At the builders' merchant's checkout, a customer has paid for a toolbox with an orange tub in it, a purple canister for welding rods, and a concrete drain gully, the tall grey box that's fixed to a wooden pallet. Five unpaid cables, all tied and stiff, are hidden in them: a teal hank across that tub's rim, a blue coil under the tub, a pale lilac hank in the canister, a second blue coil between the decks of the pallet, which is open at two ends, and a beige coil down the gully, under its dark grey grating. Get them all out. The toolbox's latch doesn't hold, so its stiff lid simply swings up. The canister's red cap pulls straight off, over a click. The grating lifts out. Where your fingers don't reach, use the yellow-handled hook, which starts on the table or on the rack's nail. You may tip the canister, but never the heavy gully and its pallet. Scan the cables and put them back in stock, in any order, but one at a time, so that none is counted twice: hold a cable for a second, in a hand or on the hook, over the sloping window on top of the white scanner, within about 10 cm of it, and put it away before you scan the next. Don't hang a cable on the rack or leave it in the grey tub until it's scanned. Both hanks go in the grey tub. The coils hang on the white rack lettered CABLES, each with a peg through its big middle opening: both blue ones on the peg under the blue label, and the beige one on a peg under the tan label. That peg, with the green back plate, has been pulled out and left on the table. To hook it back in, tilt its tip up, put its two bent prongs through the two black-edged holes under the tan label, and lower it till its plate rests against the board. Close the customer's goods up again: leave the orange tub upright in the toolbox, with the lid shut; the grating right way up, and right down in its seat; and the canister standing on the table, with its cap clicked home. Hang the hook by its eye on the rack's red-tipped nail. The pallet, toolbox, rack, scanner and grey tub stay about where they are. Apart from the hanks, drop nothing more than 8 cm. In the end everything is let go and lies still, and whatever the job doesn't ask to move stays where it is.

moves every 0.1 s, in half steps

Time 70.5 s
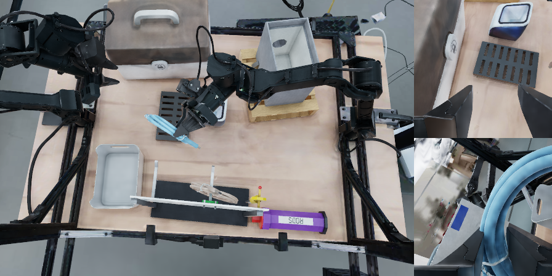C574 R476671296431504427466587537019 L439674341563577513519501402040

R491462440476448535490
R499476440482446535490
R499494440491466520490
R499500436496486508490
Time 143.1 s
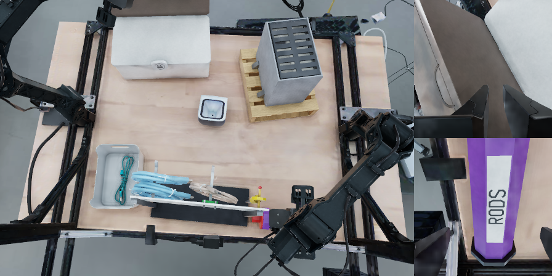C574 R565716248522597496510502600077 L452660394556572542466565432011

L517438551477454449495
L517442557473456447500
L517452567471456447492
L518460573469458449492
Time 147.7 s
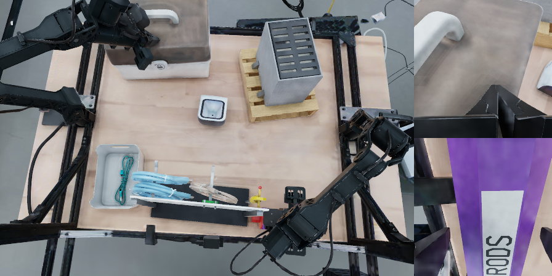C574 R564730249522598497510501599077 L465680370567567532542501409000

R498522498
R500506500
R500500500500498500460
R498500500498498502460
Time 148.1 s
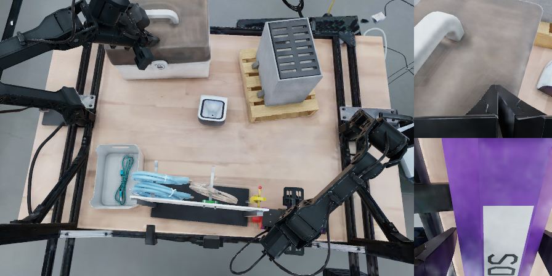C574 R564732249521598497510501600065 L465680370567567532542501409000

R498500500500500502460
R500498500500500500460
R500498498500500500460
R500500498498500500460
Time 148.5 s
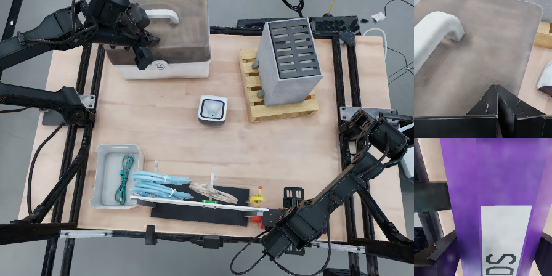C574 R564732249521598497509501600054 L465680370567567532542501409000

hold
hold
hold
hold
R508460502 L506458496500502498500
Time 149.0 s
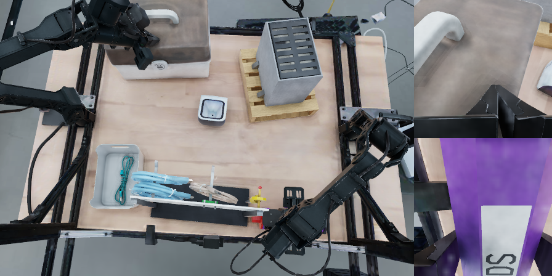C574 R564731249521598497509501600054 L465679370567567532542501409000

R518422503500500502490 L511414489500504498500
R514426535503496528490 L548432458502518496514
R509454566507494552490 L579478428504530496510
R472508585505492566490 L592506413504534496513
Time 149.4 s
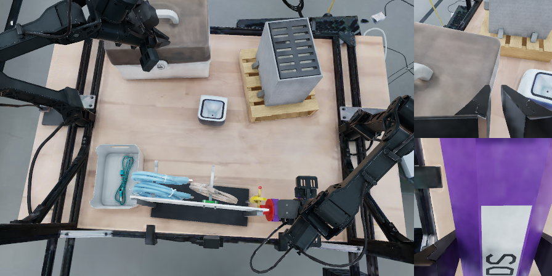C574 R565721258498600500506500600054 L475669360573565523529501404011

R440542585501490570490 L588502412504532494506
R418556586504490572490 L584504408502528494510
R410548584506490574490 L583504404502526494507
R412522586506496574490 L581506402500524494514
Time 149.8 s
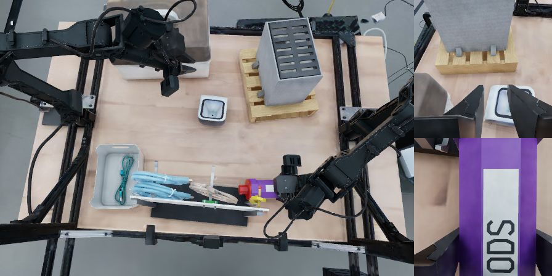C574 R551729272457590499499501600054 L490670344578562510512502401021

R418500588508502574490 L579506402500522492511
R430466590506508572490 L577508402500520492520
R442444591505512570490 L577510402500518492514
R458414586503518570490 L579510404498518490508
